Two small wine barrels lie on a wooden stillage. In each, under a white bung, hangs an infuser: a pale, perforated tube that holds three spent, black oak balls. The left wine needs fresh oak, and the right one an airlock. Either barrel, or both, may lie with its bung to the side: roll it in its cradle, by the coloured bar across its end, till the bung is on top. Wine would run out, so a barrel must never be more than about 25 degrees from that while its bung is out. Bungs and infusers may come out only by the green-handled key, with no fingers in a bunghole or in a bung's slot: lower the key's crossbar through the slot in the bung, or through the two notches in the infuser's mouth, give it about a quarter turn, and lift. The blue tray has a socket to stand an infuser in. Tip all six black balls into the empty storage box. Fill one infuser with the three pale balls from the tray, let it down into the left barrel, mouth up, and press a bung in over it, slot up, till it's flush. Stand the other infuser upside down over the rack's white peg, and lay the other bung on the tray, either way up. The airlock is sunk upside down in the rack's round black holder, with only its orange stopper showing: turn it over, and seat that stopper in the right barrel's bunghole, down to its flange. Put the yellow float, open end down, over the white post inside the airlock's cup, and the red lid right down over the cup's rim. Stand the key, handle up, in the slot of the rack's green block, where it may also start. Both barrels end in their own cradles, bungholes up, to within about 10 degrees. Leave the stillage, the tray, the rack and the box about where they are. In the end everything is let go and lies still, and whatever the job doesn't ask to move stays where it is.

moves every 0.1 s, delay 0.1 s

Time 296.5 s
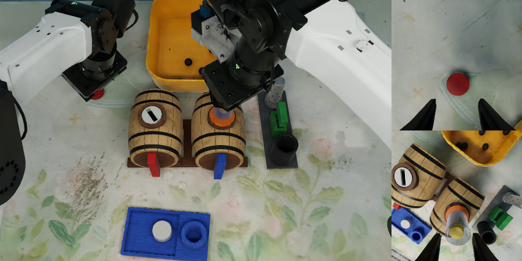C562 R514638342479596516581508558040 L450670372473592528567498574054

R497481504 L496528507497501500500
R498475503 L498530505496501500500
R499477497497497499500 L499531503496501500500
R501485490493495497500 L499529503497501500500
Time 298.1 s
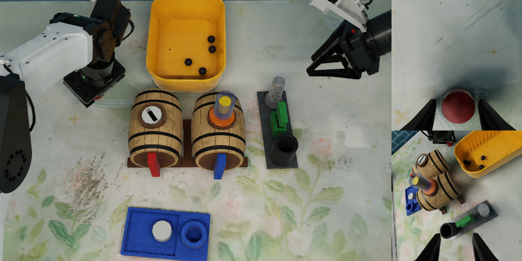C562 R551637355426567502537538585040 L448681373473593525568500574054

R497512503500497507500 L500498501
R496512501498498505500
R496513500497499505500 L500498500500500500478
R496514500496499504500 L500498500500500500478
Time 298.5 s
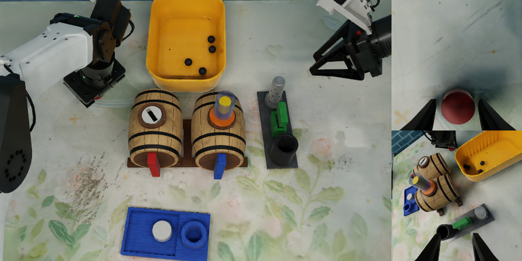C562 R551637356423564504533535588040 L448681374473593525568500573049

R496514499496499504500 L500498500500500500488
R496512499496499503500 L500498500500500500494
R497512499496499503500 L500498500500500500494
R498508500497499502500 L500498500500500500495
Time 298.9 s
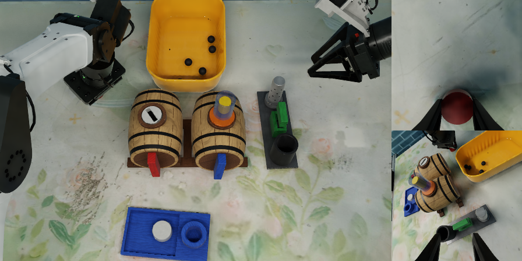C562 R551639356422562502532537587040 L448681374473593525568500573038

R499503500 L500499500500500500505
hold
R500497499
R500497499
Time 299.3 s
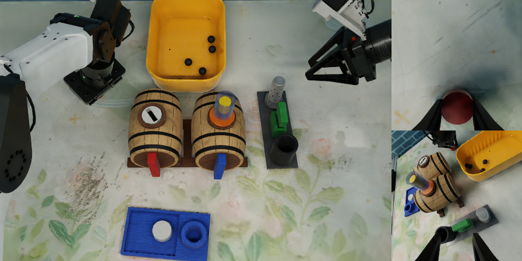C562 R550641356421561501531539587040 L448681374473593525568500573038

R500498499
R500498499
R500498500
R500498500
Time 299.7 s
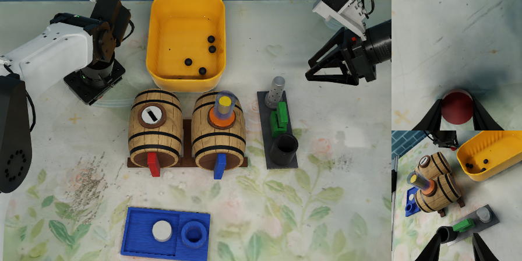C562 R550641356420561500531540586040 L448681373473593525568500573038

R501498500
R501498501
R500498501
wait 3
L500495501
L500491502
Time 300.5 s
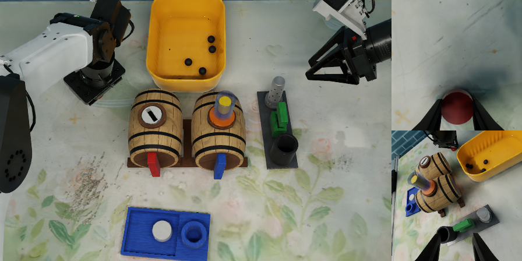C562 R550640356420561500531540586040 L448681373473593525568500573038

L501486503501501500500
L502483503501502500500
L507478501501507499500
L513473500501512499500
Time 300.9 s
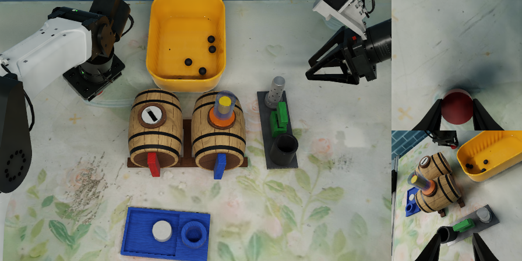C562 R550640356420561500531540586040 L448679374473593526569500573038

L525462496501520498500
L535449493502527498500
L549435485502533497500
L560429478502538497500
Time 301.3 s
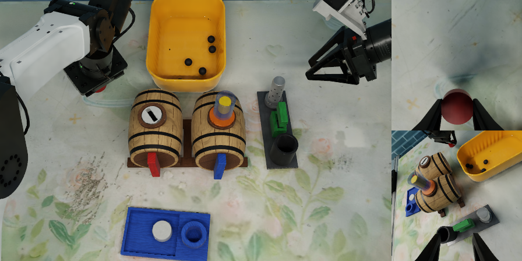C562 R550640356420561500531540586040 L454669372480594529582500557038

L565429470501540498500
L566433465500541499500
L566440462499542500500
L566444460499543500500
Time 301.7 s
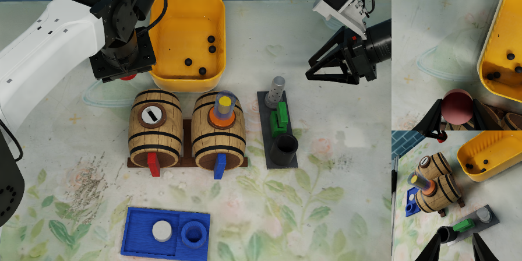C562 R550640356420561500531540586040 L473651366493593535597498524038

L568449457499547501500
L570453455500550501500
L569463455502551501500
L567477455502550501500
